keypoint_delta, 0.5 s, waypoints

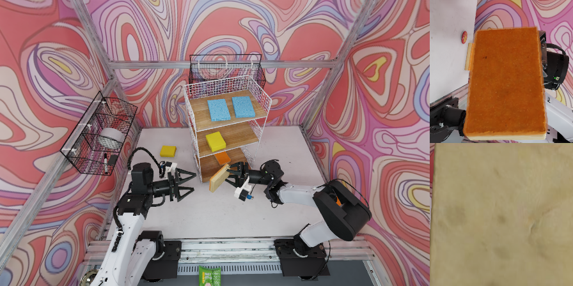R 40 649 373, -99 -6 9, 7 -98 20, 56. L -90 620 316, 93 21 31, 17 -97 16, 90. Camera 884, 0 77 64, 100 0 0

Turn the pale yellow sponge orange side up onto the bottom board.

R490498500502448509500527490 L499500496501487493507496488
